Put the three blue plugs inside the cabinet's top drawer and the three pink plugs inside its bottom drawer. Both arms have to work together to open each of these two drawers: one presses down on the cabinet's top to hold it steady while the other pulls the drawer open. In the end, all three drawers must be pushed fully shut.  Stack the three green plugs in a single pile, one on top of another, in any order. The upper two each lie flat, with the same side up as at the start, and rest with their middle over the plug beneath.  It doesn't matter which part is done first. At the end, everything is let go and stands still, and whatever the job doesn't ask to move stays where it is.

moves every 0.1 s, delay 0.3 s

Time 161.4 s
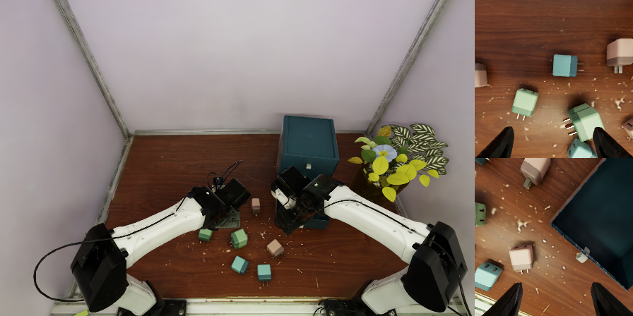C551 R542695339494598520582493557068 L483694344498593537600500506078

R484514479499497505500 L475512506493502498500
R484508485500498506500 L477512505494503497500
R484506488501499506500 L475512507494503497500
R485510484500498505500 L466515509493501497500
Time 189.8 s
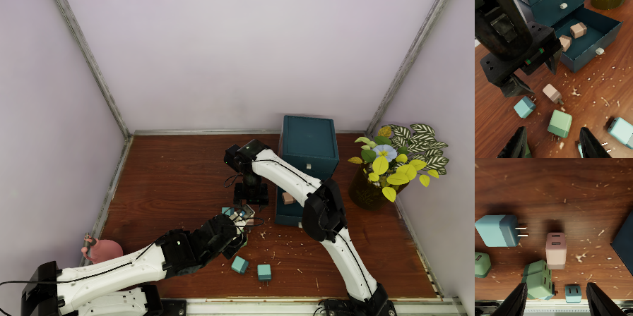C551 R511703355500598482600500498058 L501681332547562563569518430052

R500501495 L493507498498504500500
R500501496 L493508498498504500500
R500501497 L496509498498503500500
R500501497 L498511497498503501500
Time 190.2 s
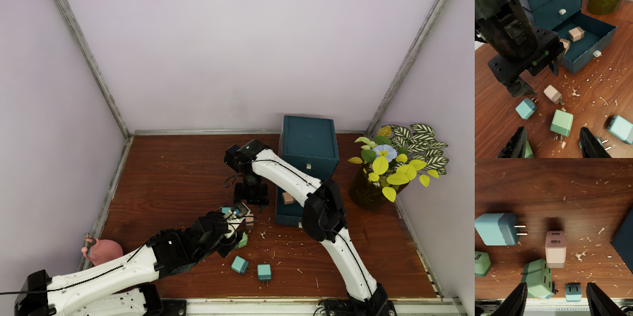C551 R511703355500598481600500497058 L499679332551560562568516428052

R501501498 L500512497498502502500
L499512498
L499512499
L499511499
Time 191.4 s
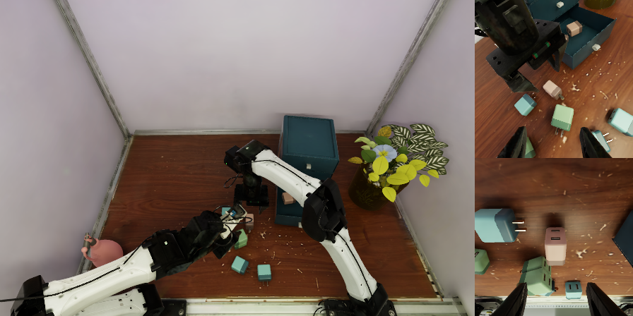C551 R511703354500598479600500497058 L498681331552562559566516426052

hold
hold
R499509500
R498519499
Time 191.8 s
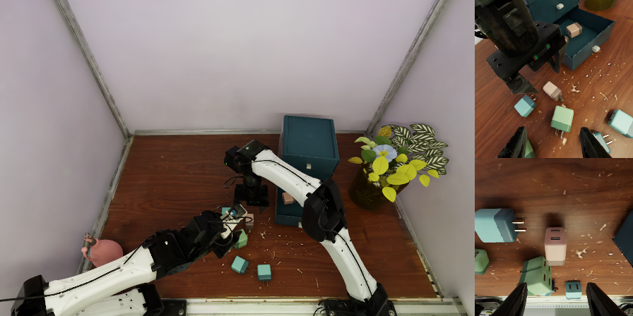C551 R511703354500598479600500497058 L498681332552561560566516426052

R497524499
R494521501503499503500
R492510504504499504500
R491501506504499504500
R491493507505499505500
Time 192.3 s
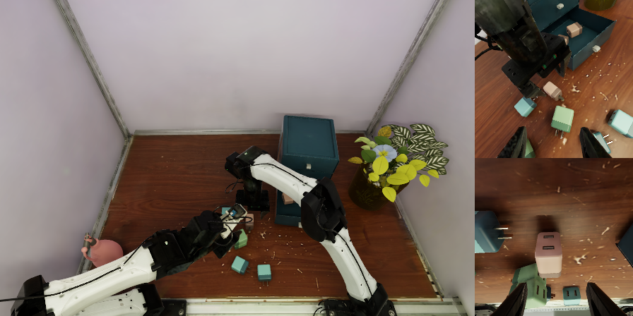C551 R513711351503597476600496498058 L498681332552561560566516426052

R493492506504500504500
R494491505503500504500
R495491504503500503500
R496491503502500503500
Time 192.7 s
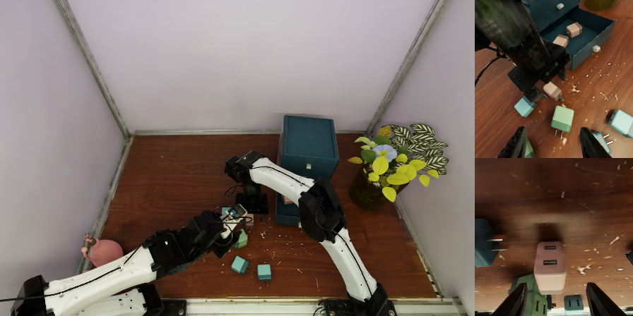C551 R512714352502597477600497498058 L498681332552561560566516426052

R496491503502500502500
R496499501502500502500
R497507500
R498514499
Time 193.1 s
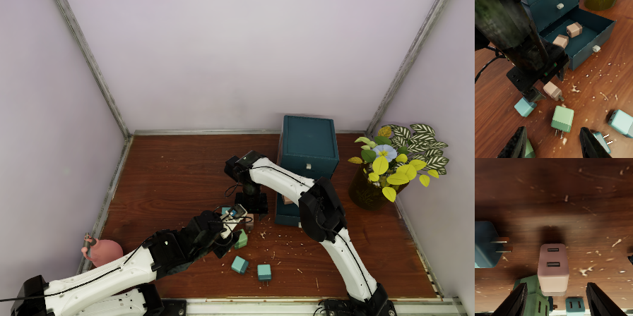C551 R511714352501597478600498498058 L498681332552561560566516426052

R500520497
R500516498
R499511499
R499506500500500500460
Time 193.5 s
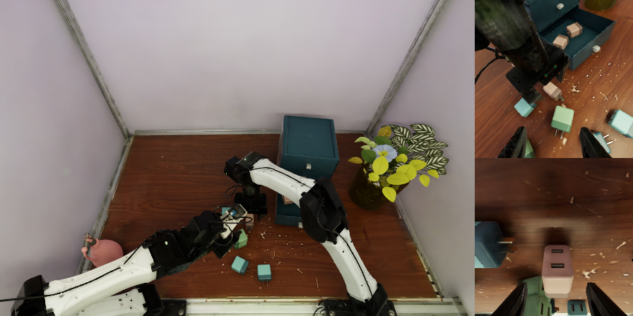C551 R511716352500598480600500498058 L498681332552561560566516426052

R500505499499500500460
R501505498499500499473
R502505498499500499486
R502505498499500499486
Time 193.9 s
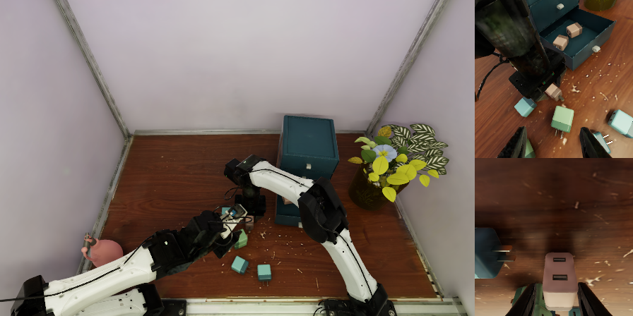C551 R510717352499598480600501498028 L498681332552561560566516426052

R502505498499500499486
R503495499
R503485500
R505469501
R507453503501499499490
R518442502504495500490
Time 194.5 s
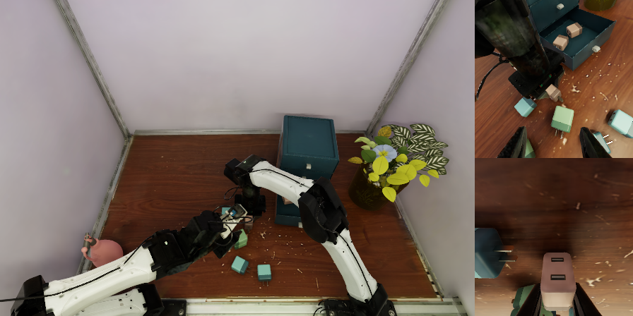C551 R510717352499598480600501498028 L498681332552561560566516426052

R531438497507491499490
R547437494510485497490
R559440496513481495490
R561457501511479493490
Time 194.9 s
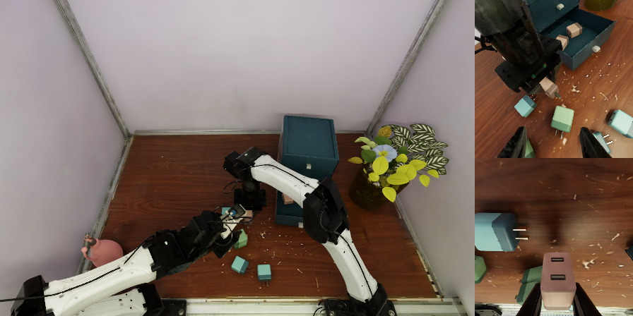C551 R511704352498598482600503502028 L498681332552561560566516426052

R558472506510479491490
R550484508507480490490
R549493510506479490490
R550495512505479490490
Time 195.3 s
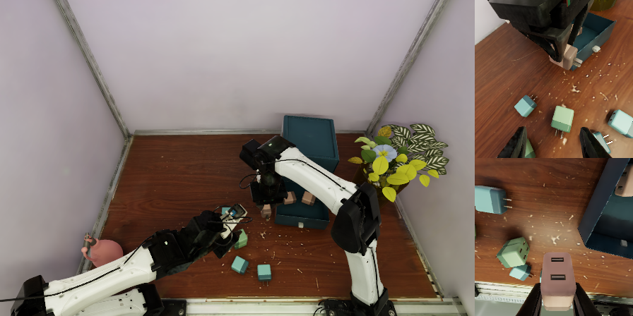C551 R527687351501600494598500518028 L498681332552561560566516426052

R548495513505480492490
R545498517505480494490
R539503518504480495490
R534506517503482496490
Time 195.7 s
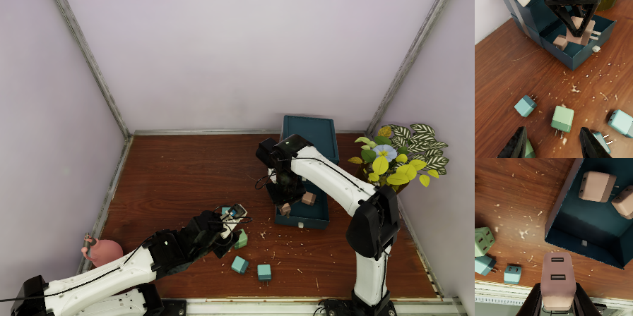C551 R541687352511599497593491535028 L498681332552561560566516426052

R528506517503484497490
R519502514504488498490
R515501513504490499490
R512500512504491500490
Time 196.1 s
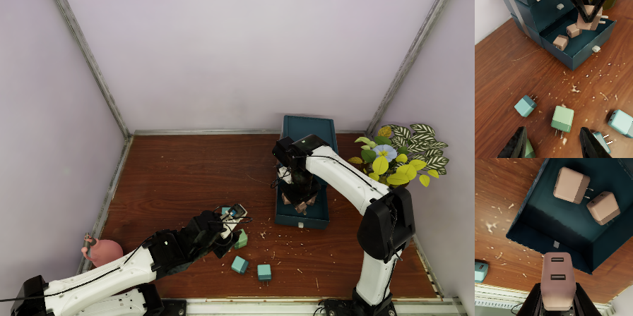C551 R553690355514599498586488549028 L498681332552561560566516426052

R513501511503493500490
R513501510502494500490
R511500509502495500490
R510500509502495500490
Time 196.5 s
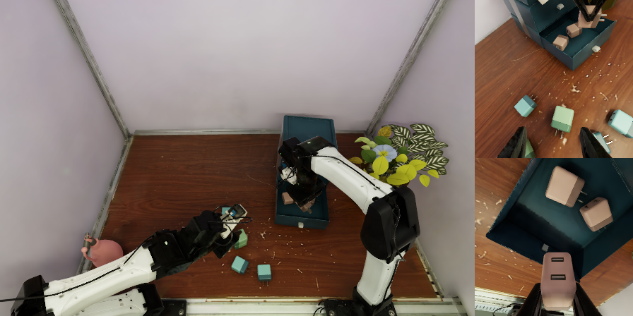C551 R556692357514599500582488556028 L498681332552561560566516426052

R510501508502495500490
R510500507502496500490
R508499506502497500490
R505496506503498500490
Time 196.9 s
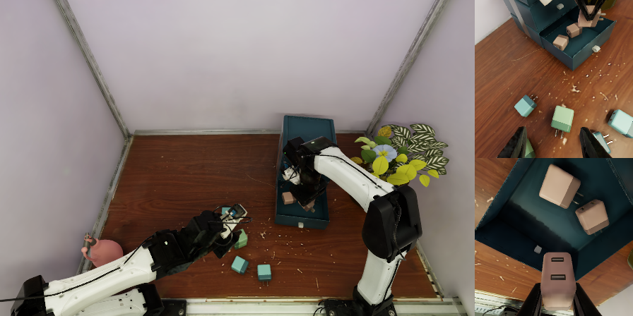C551 R558694359514599500580488559028 L498681332552561560566516426052

R503495505503498500490
R503495504
R504495504
R504495504
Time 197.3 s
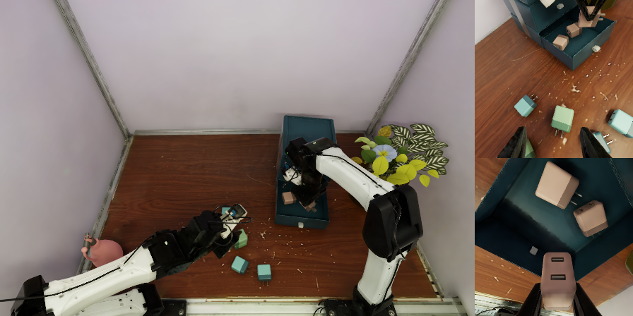C551 R560695359514599500579489561028 L498681332552561560566516426052

R504495504
R503496503
R501498502
R500499502
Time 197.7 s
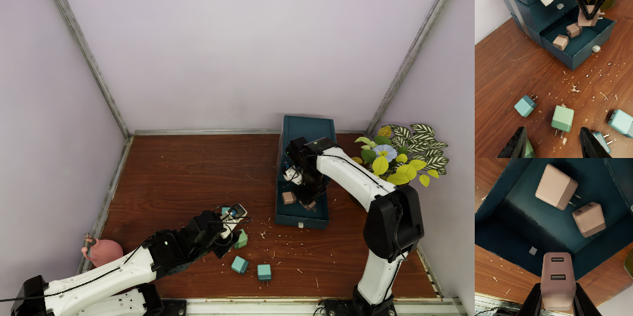C551 R560694360514599502578488561028 L498681332552561560566516426052

hold
hold
hold
hold
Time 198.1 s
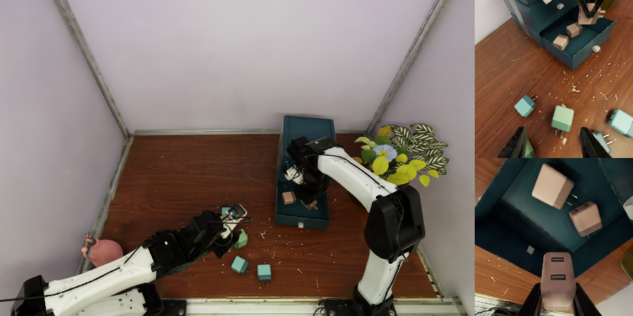C551 R560693360514599502578487561028 L498681332552561560566516426052

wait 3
R499512501
R500525501
R500534500
R501537499
R500527501
R500519501
R500513500
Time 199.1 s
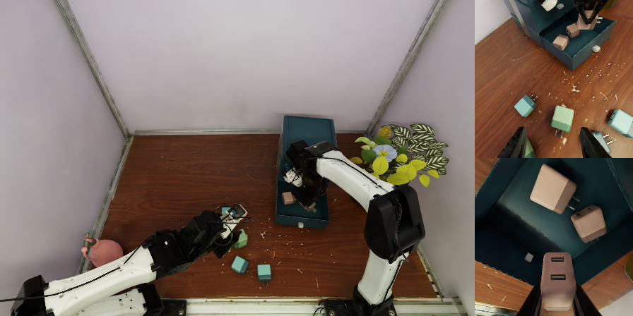C551 R561700360514599503578487561028 L498681332552561560566516426052

R501513496
R502513495497500498490
R502512494496500498490
R501508496497500499490
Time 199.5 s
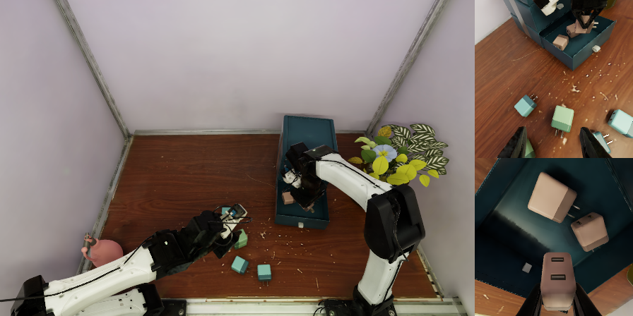C551 R560701362513599506578486561028 L498681332552561560566516426052

R501504498
R500511499
R500519499
R500523500
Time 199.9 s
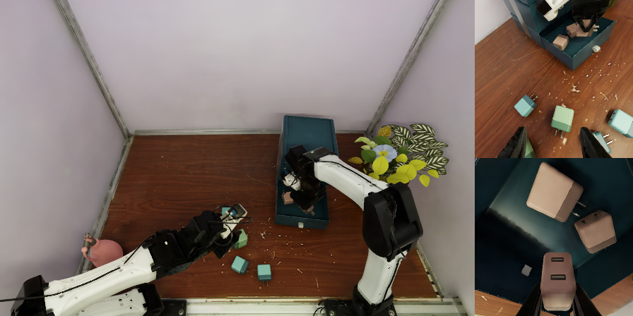C551 R560704361514599503578487561028 L498681332552561560566516426052

R499522502
R498515504
R497510505
R498505504
